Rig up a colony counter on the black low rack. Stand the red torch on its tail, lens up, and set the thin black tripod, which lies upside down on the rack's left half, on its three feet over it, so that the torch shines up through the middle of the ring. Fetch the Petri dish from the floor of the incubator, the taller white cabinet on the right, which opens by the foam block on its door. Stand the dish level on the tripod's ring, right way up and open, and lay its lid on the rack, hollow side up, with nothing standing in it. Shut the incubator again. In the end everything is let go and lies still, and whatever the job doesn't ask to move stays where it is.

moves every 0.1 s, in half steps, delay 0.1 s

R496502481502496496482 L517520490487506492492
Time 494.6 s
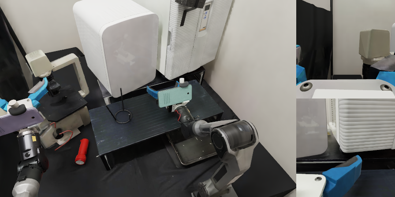C547 R512662426471505596596498529136 L380611376465463586593499537135

R492502459502492493482 L537542480474512484492
R487498445505488489474 L553556471466516480487
R484484440509488489481 L561560468465516479491
R485478459509490491492 L547542476475512486500
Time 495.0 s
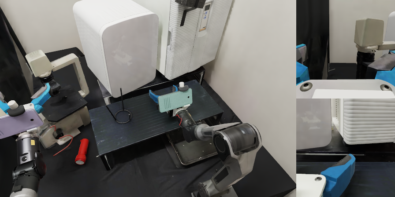C547 R512666421469508595595496532108 L384617374467476591594496533123

R487480458509490491482 L547546476472512486491
R486480453510488490483 L552550472470512482491
R489486461509490491492 L542534477478510487495
R488488459509490491482 L546528474478508487490
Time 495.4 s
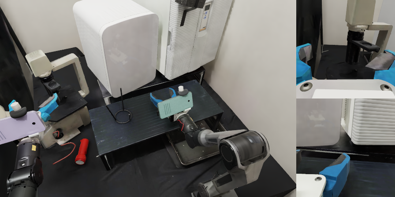C547 R510665413463508593592490537084 L393628369473498596596490527110

R487484455509490491482 L550528471474508484491
R490482463508492494492 L541518475479508488500
R488484459509490491483 L542524472478506487490
R486490453507490490483 L546532469474506484490
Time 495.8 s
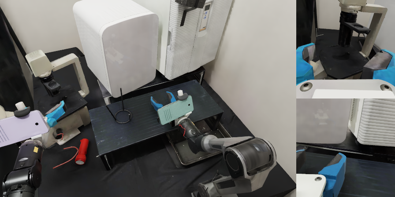C547 R509665407460507591590486541062 L400635365478515596596486525099

R487492462506492491492 L538524474479504485500
R488494459506492491493 L540528470477504485491
R490492455506490491493 L546534469474504484491
R490492463504492492500 L538524474478504487500
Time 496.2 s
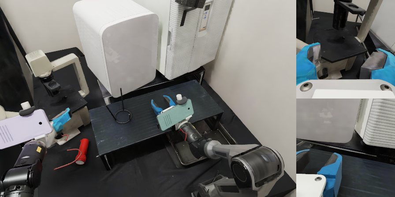C547 R508664401456507589588482545046 L407643361482531593595481524085

R489494461506490491500 L542530472475502486491
R488496457506490491500 L546540471471502484491
R490496463506492491500 L538536477477502485495
R489496461506492491500 L538544474472502486490
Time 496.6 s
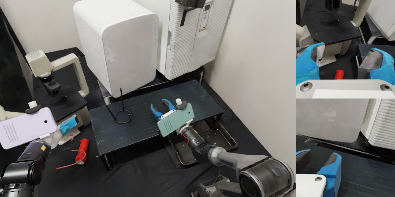C547 R506665395452508587585478548044 L415648356488546588594476525075

R489494458506490491500 L546548471468502484491
R491494467505492494500 L541536478474502484500
R488496464504492492500 L525522487490476453500
R487496458504490492500 L514506495502448422500
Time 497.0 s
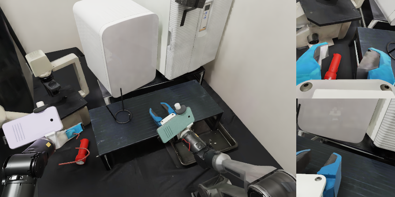C547 R505665390449508586582474551044 L420655353492559580592474528066

R485496456506490491500 L507498500509428397500
R482498459505490494500 L501496502510420389500
R479496461505488494500 L501494502512418387500
R484494465505490496500 L503496500511418386500
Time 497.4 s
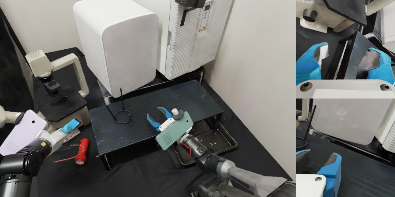C547 R501665382443510582576469557044 L421656352493560579549433555066

R482494469504490499500 L503500498509418384500
R476496470504490499500 L502498496511418386500
R476494473504490499500 L504496495511418386500
R478490477506492501500 L502494496513418386500
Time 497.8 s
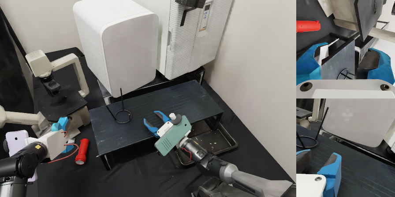C547 R497666377438510578572468561044 L421657352493561579474423558066

R477488479504492502500 L502490499513416386500
R479488481505492504500 L501488502513416386500
R480486483505492504500 L498516504501434417500
R480486483505492504500 L496546505488454447500
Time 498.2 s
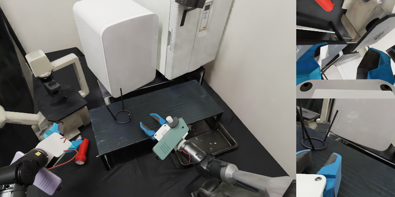C547 R493666373434509575569467565044 L422658352493563578414457527066

R485488489504494502500 L498544504487476475500
R486490491504496502500 L496566501480482483500
R485490489505494504500 L494578499473482483500
R486490491505496504500 L497568500477486485500
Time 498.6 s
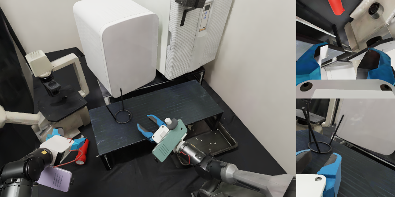C547 R490665370431508572566467567044 L421665352492570571404474514066

R486490491504496502500 L496572498475486486500
R483492487504494502500 L496570501477484485500
R488492494 L497554502481486487500
R488492494502496503500 L497554502481486487500
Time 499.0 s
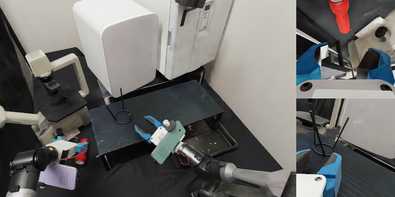C547 R488664368429506570564467569044 L421679352493580559402485509066

R488492494 L495552504481488487500
R490492493503496500500 L495552504481488487500
R492492496 L497534502487490492500
R496492501 L497524502490490493500
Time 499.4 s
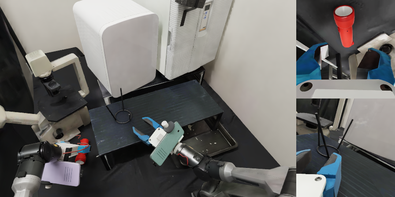C547 R486664366427506568563467571044 L421689352495587549400492505066

R494492499 L498520504491490491500
R494492499 L497522502490492493500
R496492501504500502500 L497520502491494494500
R497490502 L498516501492494493500
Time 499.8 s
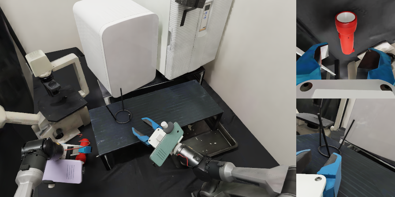C547 R485664366426506567562467571044 L421693352496589545400495502066

R497490502 L498512501494494495500
R498492501502498503500 L497512502495494494500
R500494503 L497512502495492494500
R497494500 L500508503495494494500
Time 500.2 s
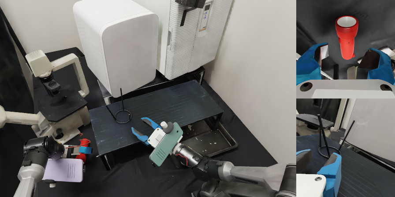C547 R485664366426505567562467571044 L420697352497592540400497500066

R496494498 L500502503496494495500
R500494500
R501496502 L498496501
R502496503 L498496501
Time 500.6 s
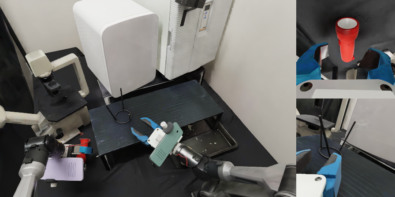C547 R484664366425505566562467571044 L420698352498592538400499498066

R502496503 L498496501
L498496501
hold
hold
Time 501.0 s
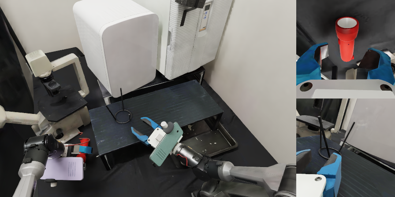C547 R484663366426504567562467571044 L420697352498592538400499497066

hold
hold
R483502515 L500518507
R470504527 L501532514
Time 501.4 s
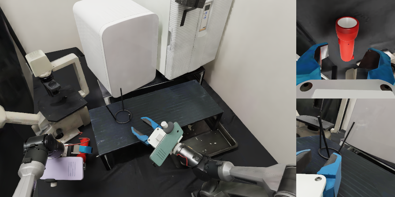C547 R484663366426504567562467571044 L420697352498592538400500497066

R463500534 L500540520
R468488528 L500538517
R473486524504500505500 L502532513
R477486519504500505500 L503528510
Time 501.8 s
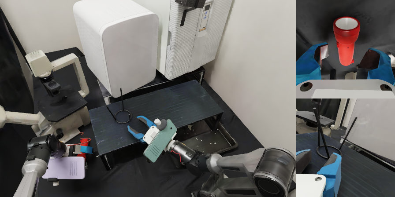C547 R480667370426507567561467572044 L420702355498593538400500496066

R480488520 L501524509
R483488517 L503522508
R483488515 L503520508
R483490515 L503520508
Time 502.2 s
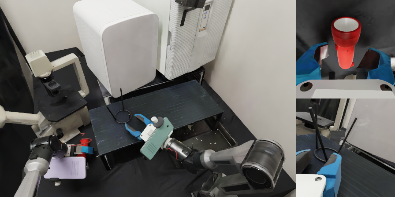C547 R477667373426506567562467572044 L419705356498592538400500496066

R483490515 L505522506
R485490513504500502500 L504520505
R490488510504500502460 L505514504501504502460
R495488506504500502460 L506510501501504502460
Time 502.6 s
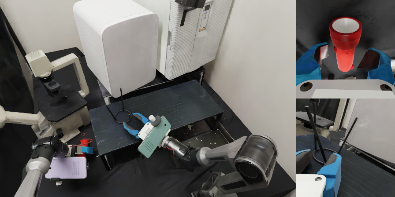C547 R475668375426506567562467572036 L419708357498592538400500495058

R495488504504500502473 L506508501501504502460
R495488504502500503493 L504506499501502502469
R497488502 L504506499501502502474
R497488502 L504506499500502500474
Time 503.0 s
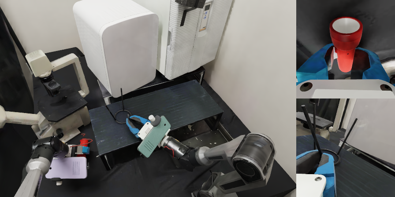C547 R475667375426505567562467571005 L419708357498592538400500495026

R497490502 L506506498500504500474
R497490502 L505506496
R497490502 L503506498
R498490501 L502506496
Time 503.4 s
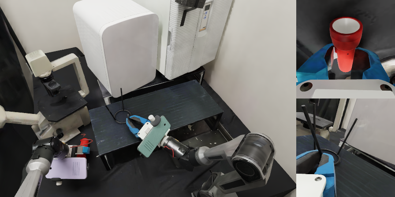C547 R474667375426505567562467571005 L419708358498592540400500497026

R498492501 L502506496
R500494500 L502506496
R500496500 L502506496
L502506496
R500496500 L502506496
L502506496
L502506496
L502506496
L502506496
L502506496
R505456506503502498496 L502462489502504503490
R509416513505504496496 L503420480508508504490
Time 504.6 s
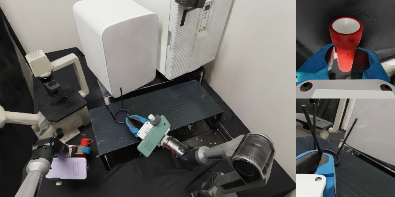C547 R474666375426505567562467571005 L419708358498592540400499497026

R533420521509510489496 L506396478512512506490
R555450524513516481496 L503380488518514507490
R561484522512518476496 L502388499518510507490
R570492525513520473496 L508394504521514509490
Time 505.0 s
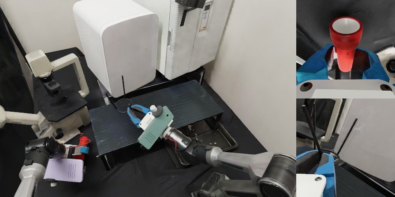C547 R478652378429502570563459566005 L421696354499590543400497504026

R578484529516524474496 L513394508524516510490
R566482526513520478496 L511406509523514508490
R569478526515520477496 L518404514524516510490
R574478527515522477496 L523400515528520512490
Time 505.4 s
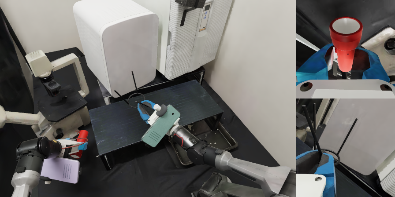C547 R488650382437504577564447555005 L423686355499586551401492511026

R563482521515518479496 L521408515527518510490
R567480523515520479496 L523400518530520510490
R572478524515520477496 L524392522533520511490
R563480521513518478496 L521398522530516510490
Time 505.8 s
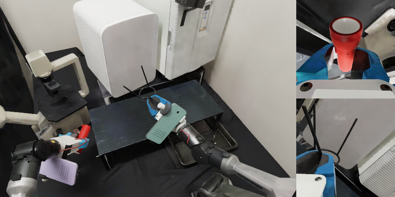C547 R500645387447503585562433541005 L427676356501580560404485522026

R565478522515518479496 L522394523533518511490
R568476522517520475496 L524388522533520511490
R560478518515516479496 L521398519530518510490
R560476518517516475496 L521392519533518511490
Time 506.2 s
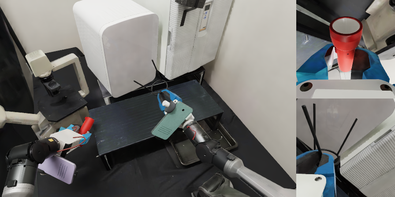C547 R512640392457500590558423528005 L431665358505572569408477531026

R565474522517518475496 L521386519534518510490
R555476517515516477496 L517394517531516509490
R531484509525512442496 L508416511528536542490
R513492501534510411496 L498438507524554574490
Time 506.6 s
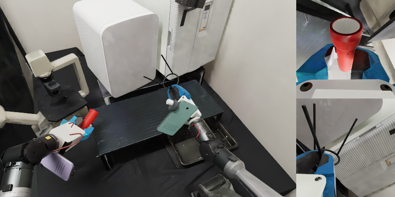C547 R522637395465496594549414515005 L436655361510564576414467539026

R504496499530508419496 L491452504519544563490
R503502498532510408496 L490466503516548570490
R502508499534512394496 L488478501513556582490
R500512500542514371496 L487480499514570601490
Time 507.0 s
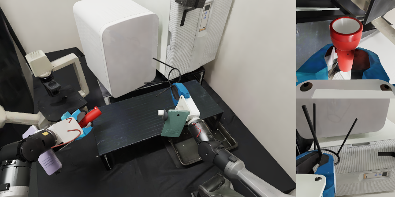C547 R523633395467494594512401498005 L437651362511560579440440554026

R500514500543514362496 L487478499517574609490
R497518502543514359496 L492478499519576610490
R494518502543514359496 L494478499516576610490
R493516500543512359496 L493478500516576610490
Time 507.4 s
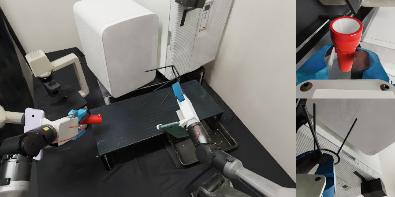C547 R524632395469492595444421475005 L436651361511560579507420560026

R489514498543510359496 L491478501517576611490
R491498501531508393496 L513478511520560585490
R492484506520504429496 L533474525522546561490
R493478510511502455496 L548470535525534541490
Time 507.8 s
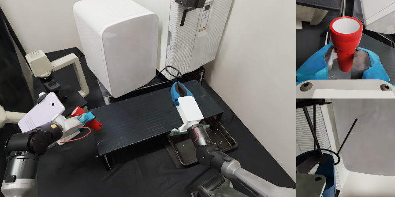C547 R523632395469492595406490468005 L438651362512560579575443532026

R494474512507500465496 L553470535525530534490
R493470510508500467496 L548470522525530534490
R495468511506500468496 L544468510523528535490
R496468508506502468496 L552460507524528532490
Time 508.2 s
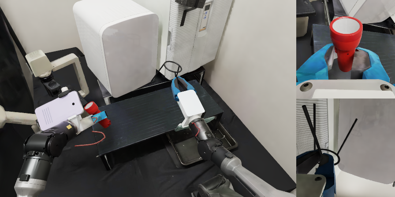C547 R523626398468493595405509469005 L449651366518555582589456511026

R498470507506502471496 L563446508527528527490
R498478504503502478496 L553442508524522520490
R504478505505502479496 L554454523524520520490
R502476506506500478496 L554468537524520522490
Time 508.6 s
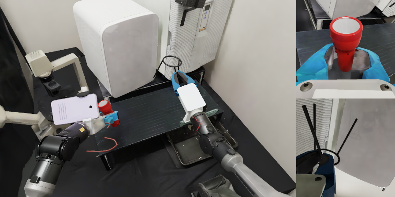C547 R523621399468493595407523471005 L460649367524550583594468492026

R501478504505500479496 L544474540521518522490
R498488501502500489496 L538484549522518526490
R498500501498500494496 L535488554521516529490
R501508502 L523480545519512523490
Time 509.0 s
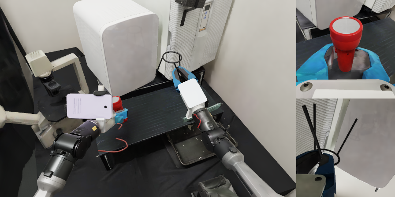C547 R523617400468492594410532472005 L468649372528547584596478480026

R503508500 L520486537517510517490
R503506500 L518484529515508514490
R503504500 L520484527514508512490
L518488524511506512490
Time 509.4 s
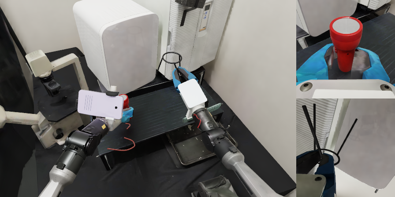C547 R523618400468494594410532471005 L473652378529545584595491472026

L511488522511506509490
L509484519510504507490
L507480517509504506490
L509480516509504506490
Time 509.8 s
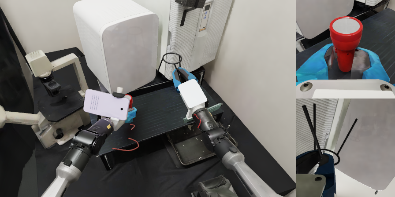C547 R523618400468495595410532471005 L476655381530545584595496468026

L507478517509504506490
L507474517511504505490
L504472512510502503490
L503466510510500500490
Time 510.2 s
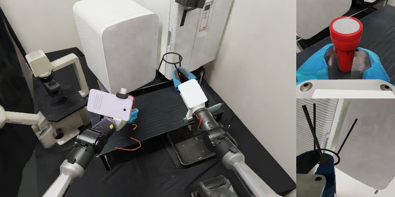C547 R523618400468494595410532471005 L478657382531546583594498466026

L500466507510500500490
L498468507507500500490
L496470508507500500490
L495470506507500500490
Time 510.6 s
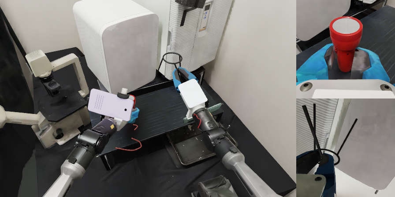C547 R523618400468494595410532471005 L478657382531545584594499466026

L498472507507500500490
L499474506507500500490
L498478504
L498484501
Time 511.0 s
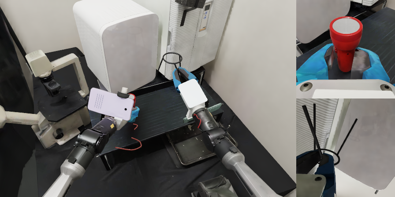C547 R523618400468494595410532471005 L479655383531543584594500465026

L497490500
L497494500
L497494500
L497496500
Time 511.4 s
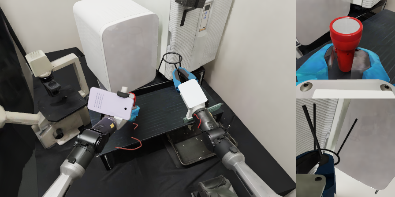C547 R523618400468494595410532471005 L479654383532543585594500465026

hold
hold
hold
hold
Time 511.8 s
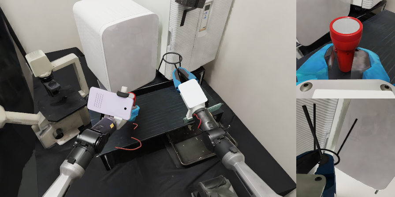C547 R523618400468494595410532471005 L479654383532542585594500465026

hold
L498506497
L497510492
L496516491
L496524488
L496528488
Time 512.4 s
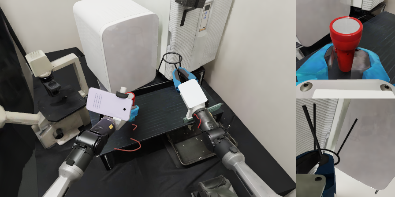C547 R523618400468494595410532471005 L478653382532541586594500465026

L496528488
L499528491
L498528494
L499524496
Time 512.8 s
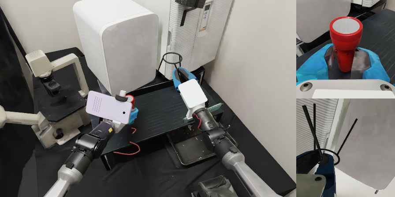C547 R523618400468494595410532471005 L477655381531541586594501465026

L500524497
L500524497
L500524497
L500526497
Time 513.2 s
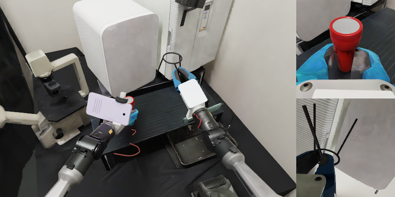C547 R523618400468494595410532471005 L477657381532541586594501465026

L499526496
L502528496
L502528496
L502528496
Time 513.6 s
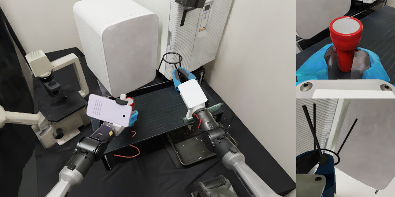C547 R523618400468494595410532471005 L477659381531541586594501465026

L502526496
L504526495
L504524495
L504524495493500500490
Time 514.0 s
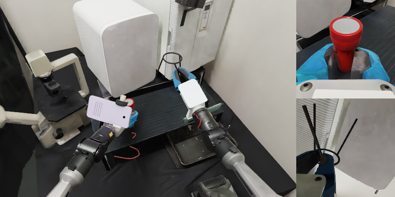C547 R523618400468494595410532471005 L477660381531540586594501465026

L502524493493500500490
L502524493493500500490
L502524493493500500490
L502524493493500500490
L502522493493500500490
L502522493493500500490
L501520494493500500490
L499520496494500502490
L499518496
L500500500500500500490
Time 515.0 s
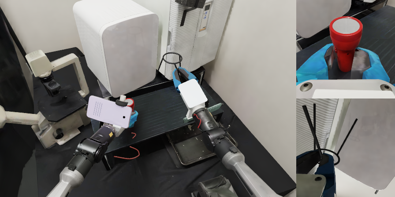C547 R523618400468494595410532471005 L477660381531540586594501466026

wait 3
L500502500500500500540
L500502500500500500540
L501500502500500500536
L502490503504500499516
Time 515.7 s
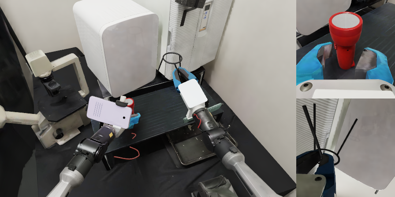C547 R523618400468494595410532471005 L477662380531542585594501466060

L504488505
L504488505
L504488505
L502490503
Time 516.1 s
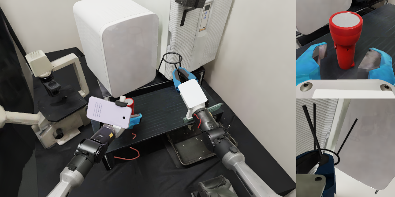C547 R523618400468494595410532471005 L477662380531542585594500466069

L491488474
L478486447
L470480428
L454472430500494500500
